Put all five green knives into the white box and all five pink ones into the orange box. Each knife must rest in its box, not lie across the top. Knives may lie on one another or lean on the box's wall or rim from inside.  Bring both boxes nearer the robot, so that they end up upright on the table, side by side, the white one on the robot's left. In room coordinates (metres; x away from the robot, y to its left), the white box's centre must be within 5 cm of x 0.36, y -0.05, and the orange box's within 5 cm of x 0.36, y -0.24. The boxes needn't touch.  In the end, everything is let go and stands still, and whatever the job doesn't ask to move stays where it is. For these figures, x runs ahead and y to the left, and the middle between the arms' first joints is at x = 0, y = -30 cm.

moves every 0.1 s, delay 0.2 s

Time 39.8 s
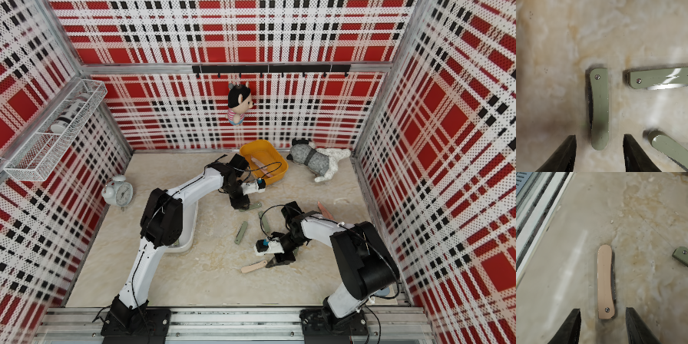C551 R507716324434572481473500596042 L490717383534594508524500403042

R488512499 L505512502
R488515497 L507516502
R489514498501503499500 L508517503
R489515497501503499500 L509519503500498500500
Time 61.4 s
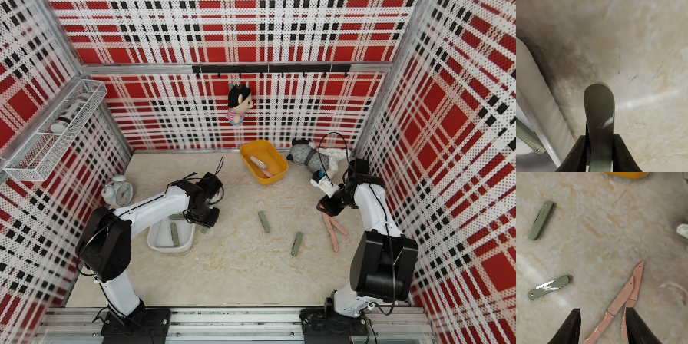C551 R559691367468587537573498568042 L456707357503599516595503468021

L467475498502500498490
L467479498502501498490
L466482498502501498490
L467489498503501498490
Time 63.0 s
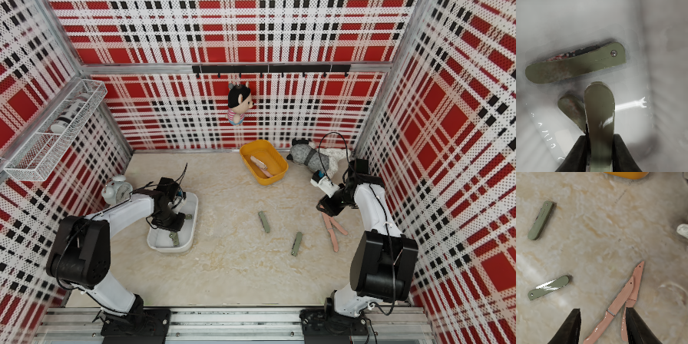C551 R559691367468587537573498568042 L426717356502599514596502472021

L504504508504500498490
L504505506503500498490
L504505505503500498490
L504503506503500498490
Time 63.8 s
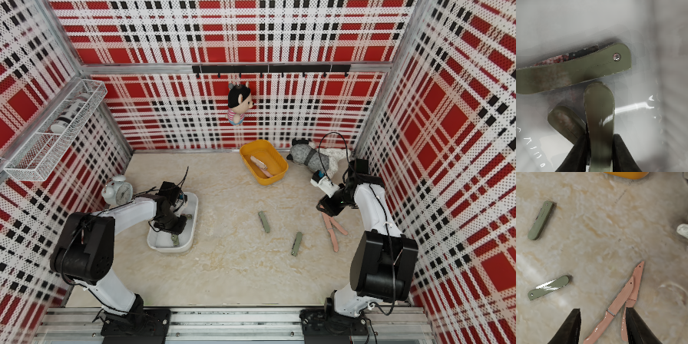C551 R559691367468587537573498568042 L426722357502599516596502472021

L503497504
L502497503
L501497502
L501497501
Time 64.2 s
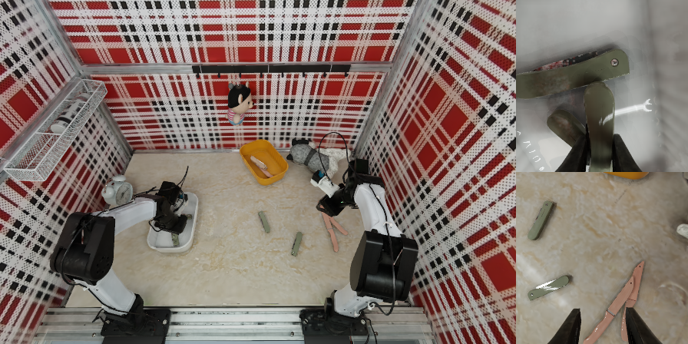C551 R559691367468587537573498568042 L426722358504598517596501472021

L501498501
L500498501
L500498501
L500498501
L500498501
L500498501
L500498501
L500498501
L500498501
L500498501500500500522
L500498501500500500522
L500498500500500500516
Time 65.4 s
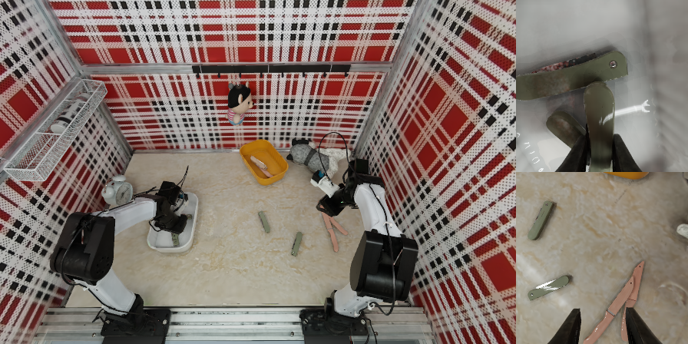C551 R559691367468587537573498568042 L427722358504598518596501472023

hold
hold
hold
L500490500
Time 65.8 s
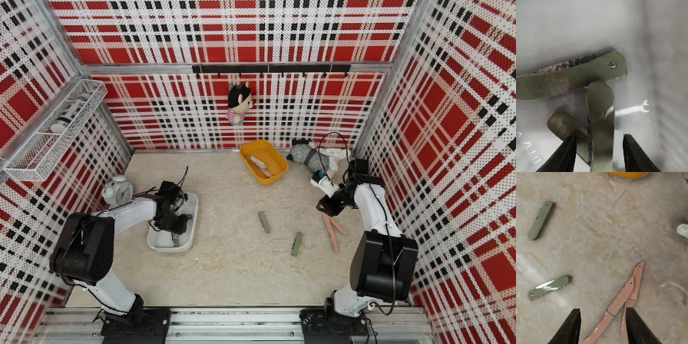C551 R559691367468587537573498568042 L427721358504598518596501472041

L500479501
L501467501502498500500
L502461500503497500500
L505461497502495501500
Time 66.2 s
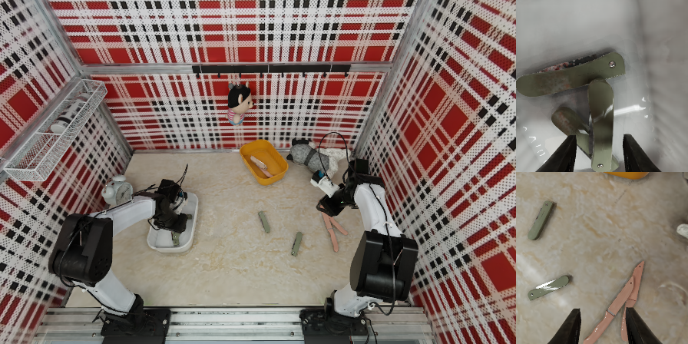C551 R559691367468587537573498568042 L427718359504598518596501472041

L509463495501494501500
L517469495501493502500
L522473494502492502500
L527481495503490503500
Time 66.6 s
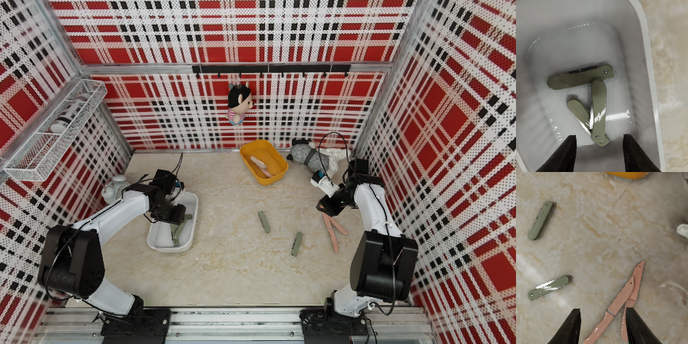C551 R559691367468587537573498568042 L428706360505597524597501475041

L531487497504488503500
L533495499505487503500
L534501502506486502500
L533508504506486502500
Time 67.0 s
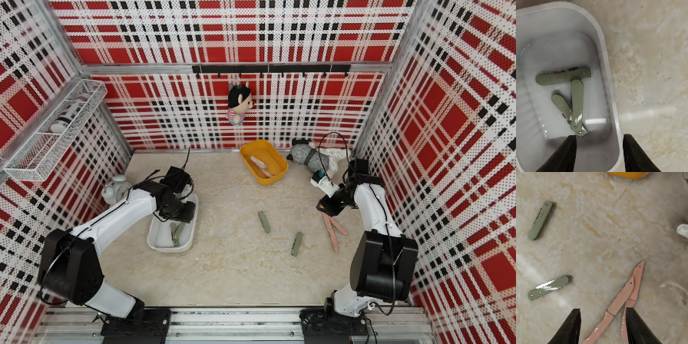C551 R559691367468587537573498568042 L440697358504596528598502480041

L534514507506486503500
L535516509507486503500
L536516510508486503500
L536514511509486502500
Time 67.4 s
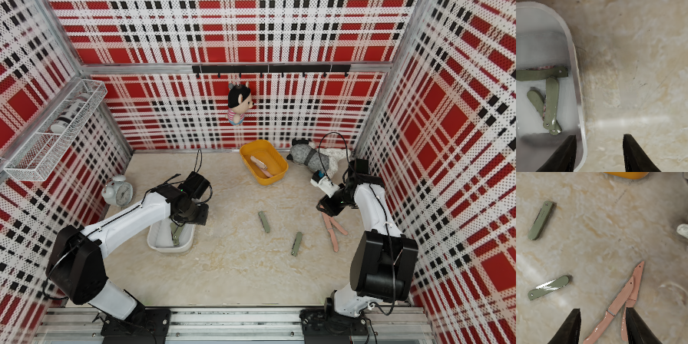C551 R559691367468587537573498568042 L452698357501595532599503488041

L536513511510486502500
L536514511510486502500
L536515510510486502500
L536515509510486503500
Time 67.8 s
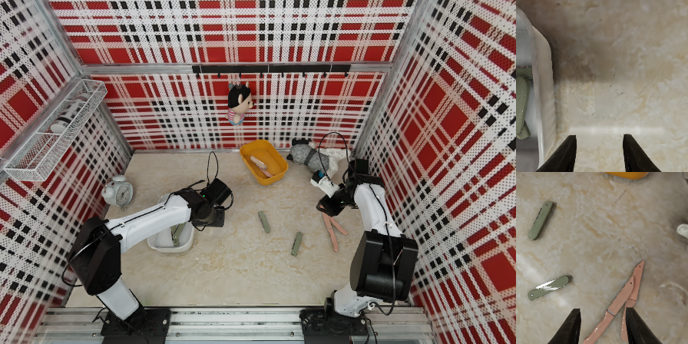C551 R559691367468587537573498568042 L463701357498593536600504496041

L536516509509486503500
L536516508509487503500
L534516507509487503500
L532518505509487504500
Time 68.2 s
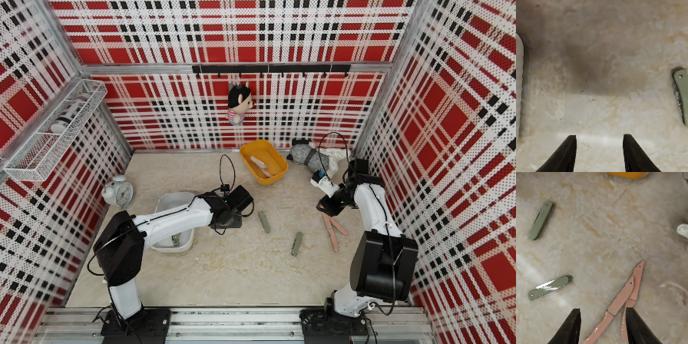C551 R559691367468587537573498568042 L478704359494590544600503507041

L531518503508487505500
L531519503508487505500
L529520502508487506500
L528521501508488507500
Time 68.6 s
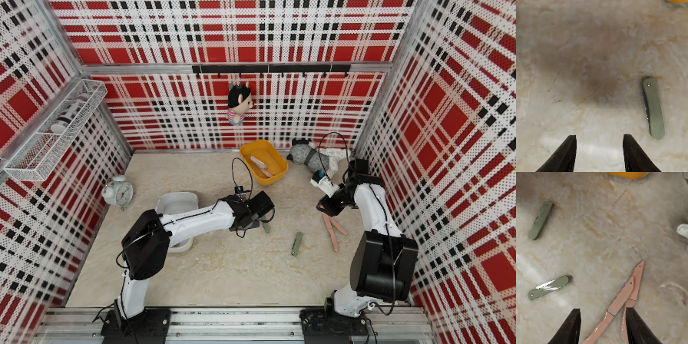C551 R559691367468587537573498568042 L492707360492587549599500517041

L524521500507489507500
L513519499505492508500
L508518499504493508500
L506517499503495508500
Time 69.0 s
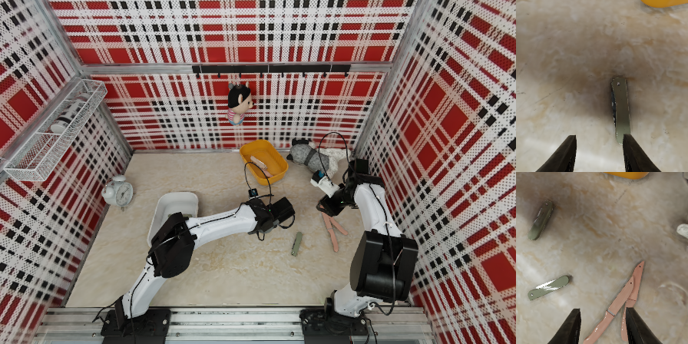C551 R559691367468587537573498568042 L505710361488584553597498525041

L508517500503496508500
L506519497503497508500
L502519496502497509500
L500519497502498509500
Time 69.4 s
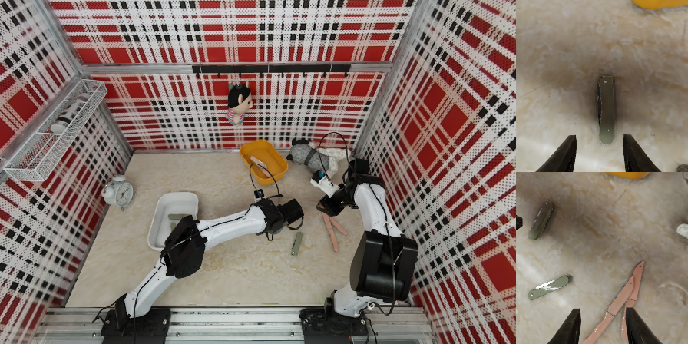C551 R559691367468587537573498568042 L510710362486583554596497529041

L500518498502498508500
L500518498502498508500
L501518498502499508500
L501518498502499508500
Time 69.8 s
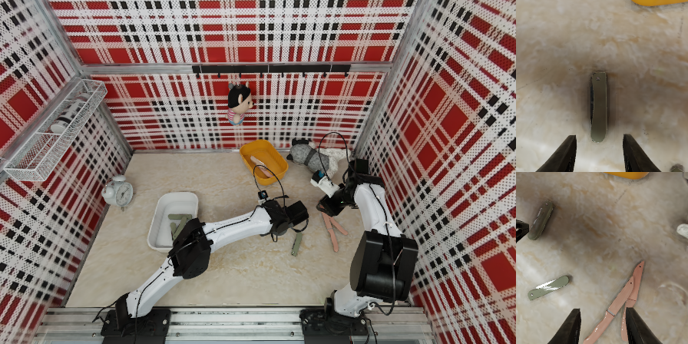C551 R559691367468587537573498568042 L513711361485582555595497531041

L497519497501499509500
L495518497501499509500
L493518497501500509500
L493517497502500508500
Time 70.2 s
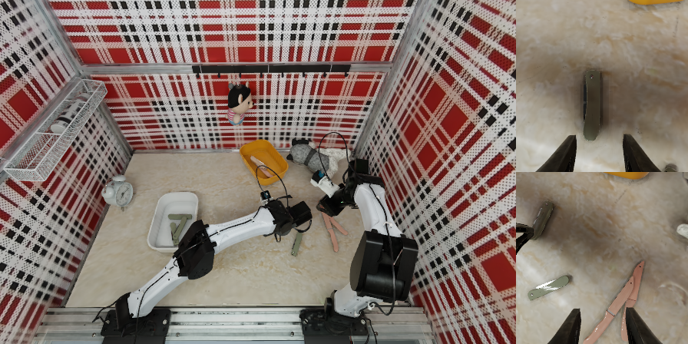C551 R559691367468587537573498568042 L516712361484582555595497532041

L493517498502500508500
L493517497502500508500
L494517497501500507500
L494515497500500506500
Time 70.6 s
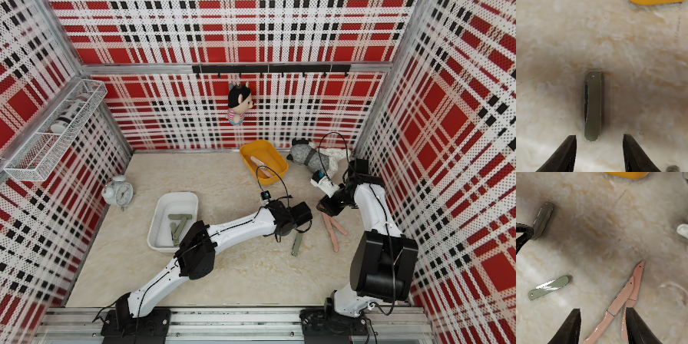C551 R559691367468587537573498568042 L515712361483581555595498532041

L496508499500500504500
L497501501
L499498501
L500497501
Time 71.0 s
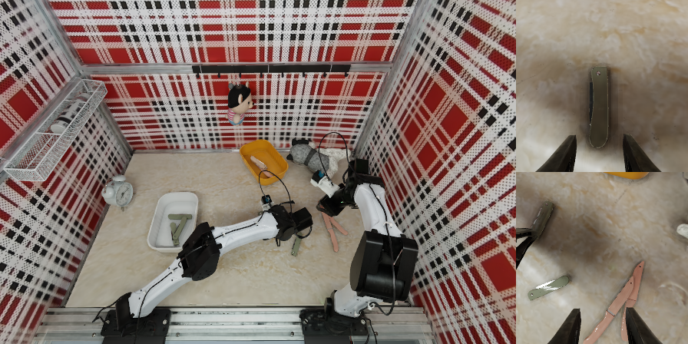C551 R559691367468587537573498568042 L514717360478580556595503532041

L501497501
L501497500
L501498500
L501497501
L501498501
L501498501
L501498501
L499504506
L497511510
L498511509
L496513512
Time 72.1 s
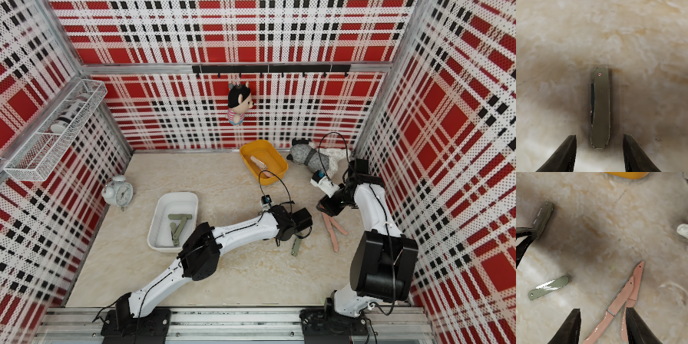C551 R559691367468587537573498568042 L514717361478580556595504532041

L497512514
L496515513
L496515511499502499500
L497514510
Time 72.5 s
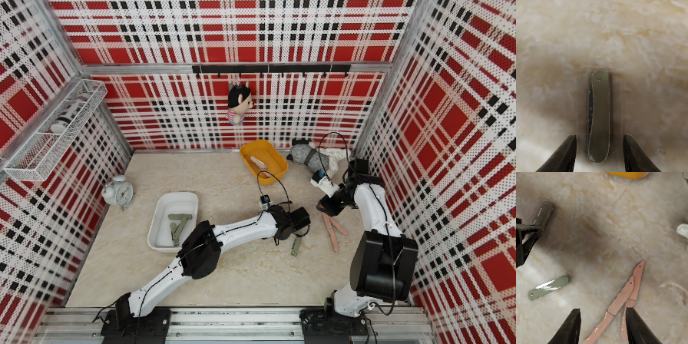C551 R559691367468587537573498568042 L513720363478580556594503533041

L499509507
L502505508
L501506507
L499509507
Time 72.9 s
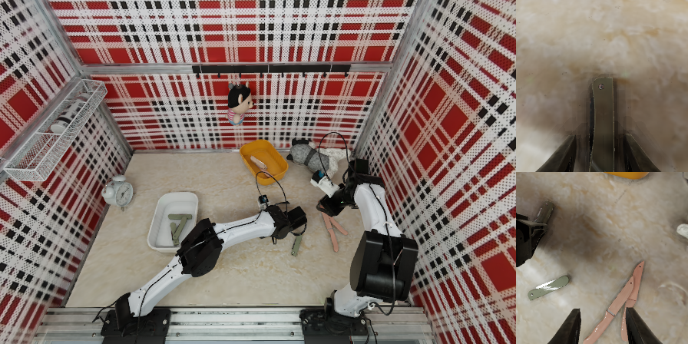C551 R559691367468587537573498568042 L511723365477580556595504532041

L498510507
L498509505
L499507503
L499507501
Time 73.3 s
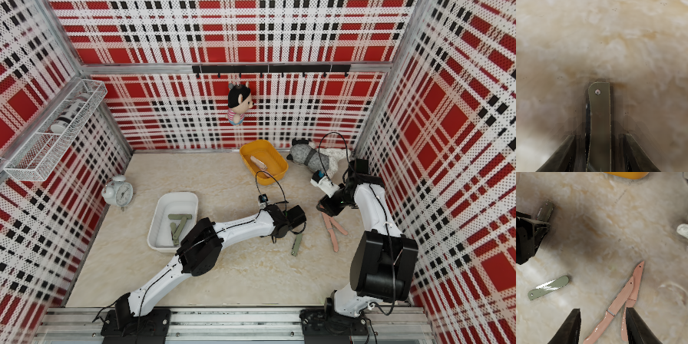C551 R559691367468587537573498568042 L512724367479579557595502532041

L499508501
L499507501
L499506501
L499505500
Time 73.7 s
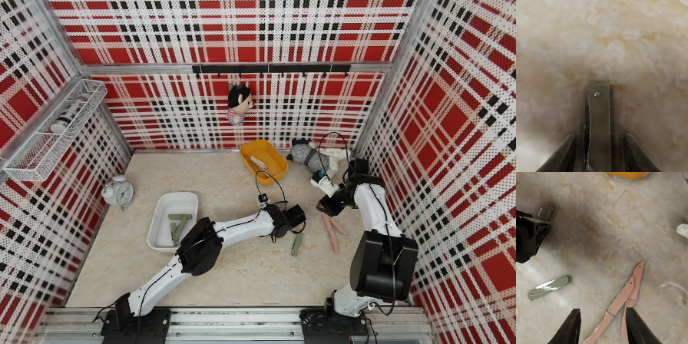C551 R559691367468587537573498568042 L512724368479579557595502532041

L499504500
L500502499
hold
hold
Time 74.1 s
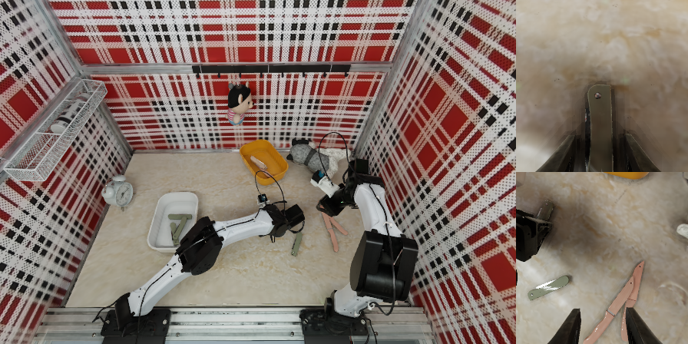C551 R559691367468587537573498568042 L511726368479580556595503531041

L501500500500501500467
L501500500500501500467
L500500499500500501483
L499500499500500501489
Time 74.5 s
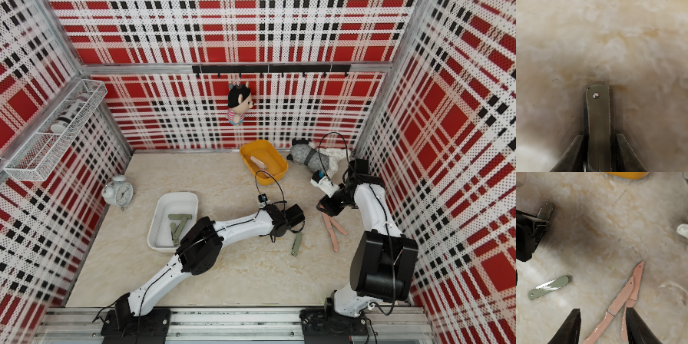C551 R559691367468587537573498568042 L511726368480580556595502531024

L499500499500500500489
L499500499500500500489
L499490499
L499479499
L496467499
L494455500
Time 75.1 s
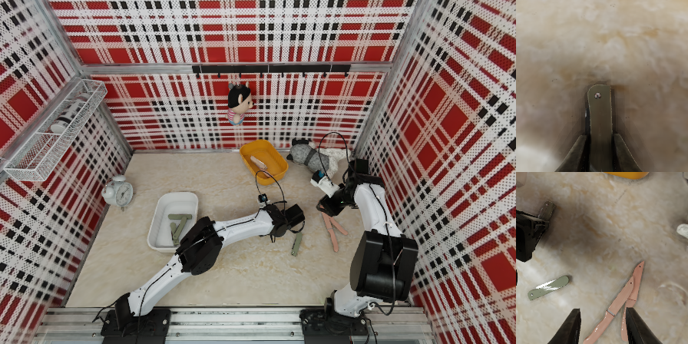C551 R559691367468587537573498568042 L511726368480580556595503530021

L491447502501500499490
L487439504
L480436506502500496490
L474439507502500496490
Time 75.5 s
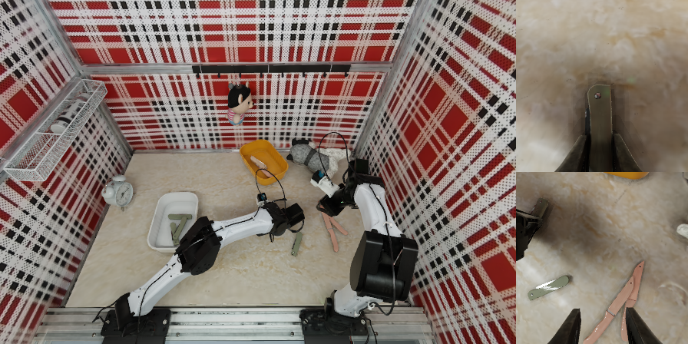C551 R559691367468587537573498568042 L509723367477581554595508530021

L467450505500500497490
L465461505
L465471504500501497490
L466475505500502496490
